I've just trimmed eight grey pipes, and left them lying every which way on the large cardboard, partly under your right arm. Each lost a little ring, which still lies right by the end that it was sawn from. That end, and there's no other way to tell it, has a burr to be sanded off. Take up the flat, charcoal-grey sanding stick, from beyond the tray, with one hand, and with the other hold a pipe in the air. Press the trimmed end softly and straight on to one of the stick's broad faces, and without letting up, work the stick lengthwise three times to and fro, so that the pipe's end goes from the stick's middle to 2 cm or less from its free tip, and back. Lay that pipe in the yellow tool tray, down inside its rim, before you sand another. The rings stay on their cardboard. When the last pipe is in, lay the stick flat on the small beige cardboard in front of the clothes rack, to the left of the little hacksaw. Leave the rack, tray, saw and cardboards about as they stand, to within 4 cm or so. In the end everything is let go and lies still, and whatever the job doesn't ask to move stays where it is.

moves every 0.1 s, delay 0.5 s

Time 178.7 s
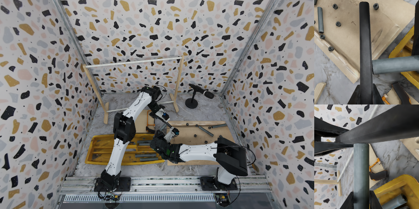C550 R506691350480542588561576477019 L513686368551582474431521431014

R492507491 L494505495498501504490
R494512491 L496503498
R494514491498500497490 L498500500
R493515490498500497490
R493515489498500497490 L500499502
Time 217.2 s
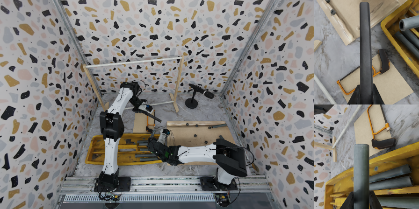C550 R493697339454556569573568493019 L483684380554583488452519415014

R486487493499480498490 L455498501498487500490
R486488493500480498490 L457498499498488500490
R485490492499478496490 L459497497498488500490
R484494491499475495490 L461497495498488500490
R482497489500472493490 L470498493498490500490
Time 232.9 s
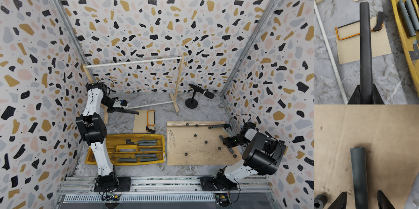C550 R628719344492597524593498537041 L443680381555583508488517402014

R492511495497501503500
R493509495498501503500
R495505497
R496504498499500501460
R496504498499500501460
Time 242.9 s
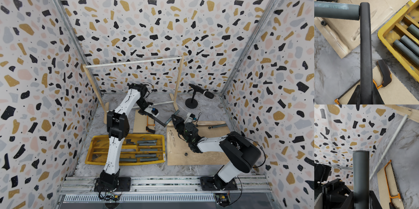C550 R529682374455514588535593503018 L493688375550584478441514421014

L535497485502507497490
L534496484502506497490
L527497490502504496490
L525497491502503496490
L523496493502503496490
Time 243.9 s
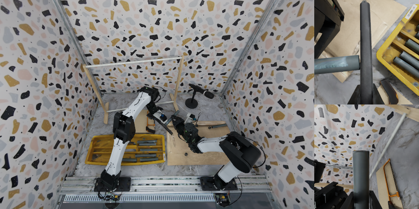C550 R529683374455515588536593502018 L507688365543585470428513432014

L477496532503487495490
L479496531503488495490
L475497531503488496490
R501499502 L475497530504488497490
R501499502 L482497525504490497490
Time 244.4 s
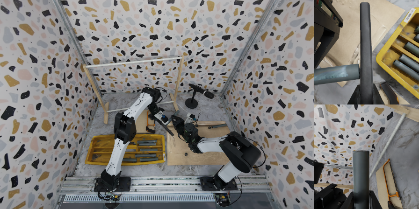C550 R529683374455515588536593502018 L508688364543585469427512433014

R502499502 L484497524504490497490
R502499502 L487497521504491497490
R502499502 L493497518504493497490
R502499502 L496497515504494497490
R502499502 L506497510504497497490
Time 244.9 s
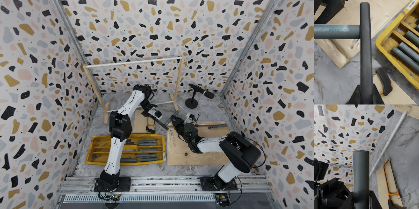C550 R529683373454516587536593502018 L497688372547584474436513424014

R501499502 L514497505504500497490
R501499501 L526497496504503497490
R501499501 L537497489504507497490
L535497490503506497490
L536497487503506496490
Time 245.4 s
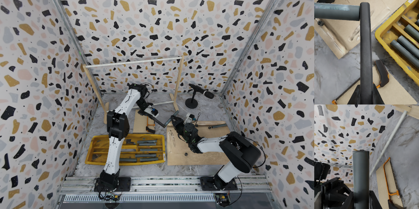C550 R529683373454516587536593502018 L493688374549584476440512421014

L534496486502506496490
L527497491502504496490
L525496492502504496490
L524496493502503496490
L518496498502501496490
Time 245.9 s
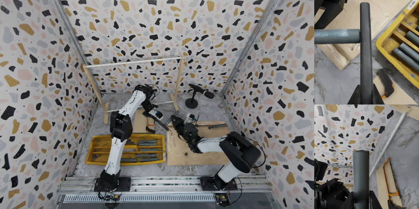C550 R529684374454516587536593502018 L501688370546585473433513427014

L515497502503500495490
R498499500 L506496510503496495490
L499497517503494495490
L487497525503490495490
L477497532503487496490
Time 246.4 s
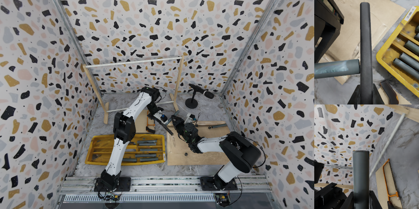C550 R529684374455516588536593502018 L508688364543585469427512433014

L478497531503488496490
L475498531503488497490
R501502500 L474498530503488497490
R502502500 L481497524503490497490
R502502500 L483498523503491497490
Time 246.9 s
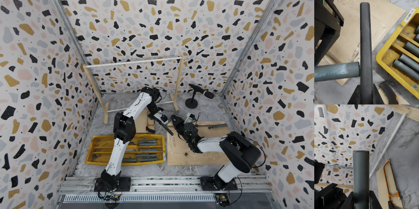C550 R529683374454515588536593502018 L507688365544584469429512431014

R502502500 L487498520503492497490
R502502500 L493498516503494497490
R502502500 L497498514503495497490
R502502500 L506498508503497497490
R501502500 L515498503503500497490
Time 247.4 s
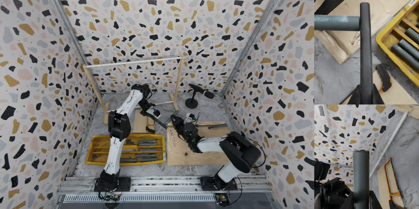C550 R528683374453515587535594503018 L495688373548584475438513423014

R501502499 L527498495503504497490
R501502499 L537498488503507497490
R501502499 L534498489503506497490
R501502499 L535498486502506497490
R501502499 L531498486502506497490
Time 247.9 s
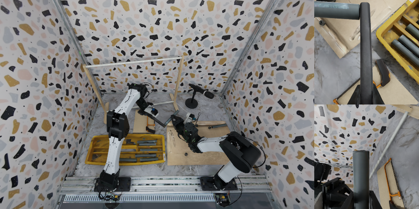C550 R529683374454515587535594503018 L493688375549584477440513421014

R500502499 L527497489502504497490
L525497490502504497490
L523497491502503496490
R498501499 L518497497502501496490
R498500499 L513497501502499496490
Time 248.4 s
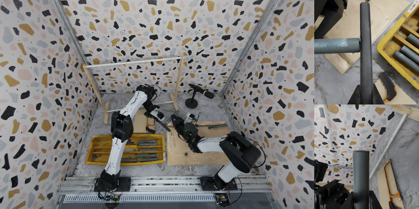C550 R529683374455515588536593503018 L503688369546584472432514428014

R502499503 L511496503502499496490
R506498507 L510496504502498495490
R508497510 L510497505502498495490
R509496511 L510497505502498495490
R507496508 L508497504502499496490
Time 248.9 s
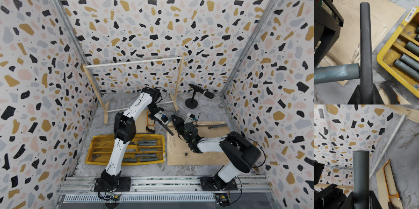C550 R530683374455515588536593502018 L509688364543585469427513433014

R506495508 L504498501
R507494509 L501498499
R508493511 L500498499
R509491512 L499496499
R508490512 L499496500
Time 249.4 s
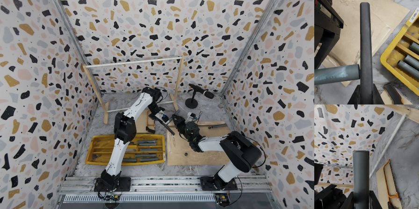C550 R531683376453516587535594502018 L511688365546584471428516433014

R507489511502502501490 L498496499
R506488510503503501490 L497496499
R506488510503504501490 L497496499
R506488510503504501490 L497496499
R506488510503504501490 L497497499
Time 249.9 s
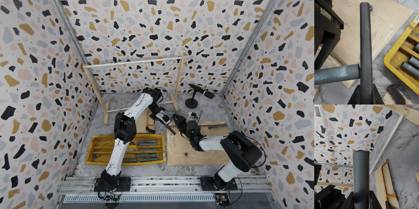C550 R532684376451517586536593501018 L512689365548583471428517432014

R506489509503504501490 L498497499
R506493506502504500490 L498498499
R505496503501503500490 L498500499
R504498502501503500490 L498501499
R503498502 L498502500
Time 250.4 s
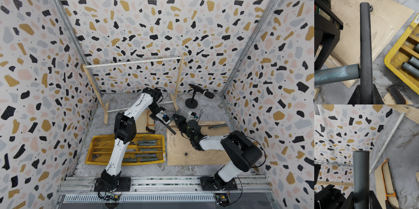C550 R532684377450517585535594502018 L512689365548583471428518432014

R503497501 L498502500
R501498501 L499502500
R500498500 L499502500
R500498500
R500498500
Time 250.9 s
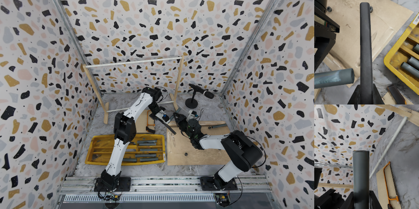C550 R533682379451516586535594503018 L512687365548583471428518433014

R499498500
R499498500
R499498500
hold
R499498500
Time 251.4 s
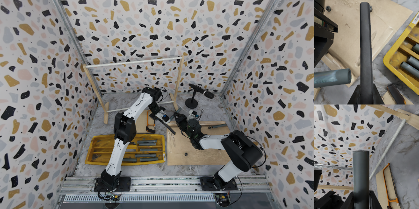C550 R534682379453516587535593502018 L512687365547583471428517433014

hold
hold
hold
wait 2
R500500500499498499490 L496500505500498500490
R500500500498497499490 L492500509500497500490
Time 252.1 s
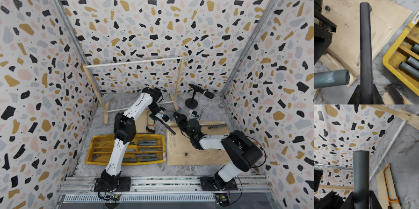C550 R534682379453515587535594503018 L511688365547583471428517433014

R500501500496493498490 L480500517500493500490
R500502499494490496490 L470500525500490500490
R499502497494490496490 L469500526500489500490
R498503496493487495490 L466500526500489500490
R496506495492485494490 L467499524500489500490
R497507495491483493490 L464499525500489500490
R496507493492486495490 L472499519500491500490
R495507492492485494490 L470499519500491500490
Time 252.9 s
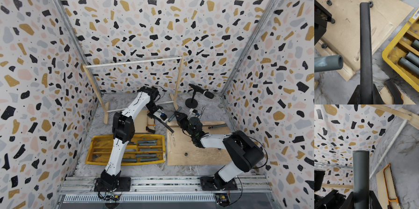C550 R535681381450517585536593502018 L506688369549583474432517429014

R495508491492484493490 L468499518500490500490
R497507492491482492490 L462499521500489500490
R498505492493486494490 L469499517500491500490
R497507490492484493490 L467499517500490500490
R496508488491481492490 L467499516500490500490
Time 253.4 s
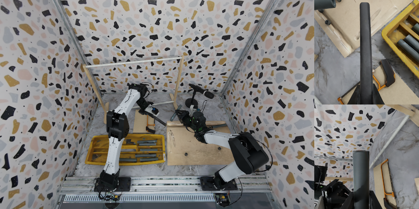C550 R536680382441525577540591502018 L493688377552583481443517420014

R497507489492482492490 L470499514500491500490
R495509487491480491490 L473499512500492500490
R492517481489477488490 L478499510500494500490
R488522476488475486490 L487499507500496500490
R486526472487474485490 L493499505
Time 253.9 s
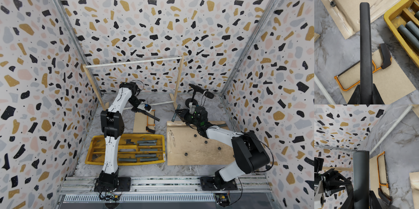C550 R536680382432534565547588503018 L481688383554583487453517413014

R483531464487473484490 L496499503
R480532459488473483490 L496500503
R478532455489473483490 L496500503
R475530452490472483490 L496500502
R476529452491473484490 L497502501
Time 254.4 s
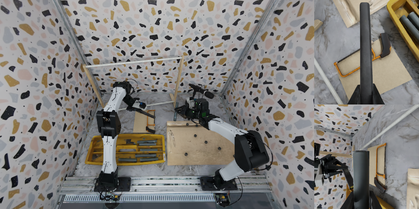C550 R535676382424544548555582513018 L473688386555583492460517410014

R478528453492474484490 L498504499
R480527454493474483490 L500504499
R481526456495475483490 L500504499
R483526457496476482490 L500504499
R485527457497476482490 L500504500
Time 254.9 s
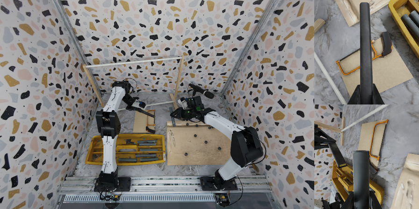C550 R527681373424561523565571527018 L472686387555583494461519410014

R487526458498477481490 L500504500
R488526459500477481490 L501504500
R488525459501477482490 L501504500
R488525459502477482490 L500503500
R489525460503477483490 L500502500
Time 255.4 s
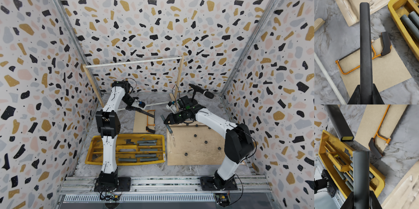C550 R517685362431573502564559549018 L472686387555583493461518410014

R490525461504478483490
R491524463505478484490
R490523464505478484490
R490523465506478485490
R491523465507478485490
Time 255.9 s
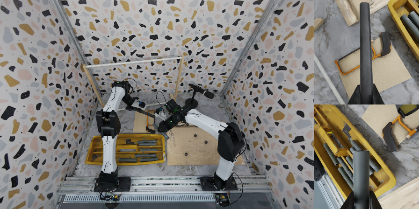C550 R507689350446583491554543572018 L472687387555583493461517409014

R492523465508478486490
R492523466509478487490
R491523467510478488490
R490523468511478489490
R489523470511479490490
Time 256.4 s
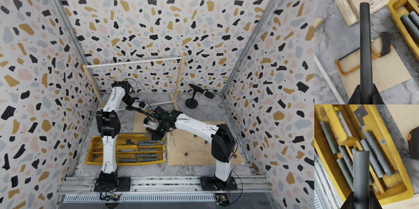C550 R497692339459591490534526590018 L472687387555583493461517409014

R489524472511479492490
R494533480508485493490
R500539488505490494490
R506545493502495493490
R511543494499498492490
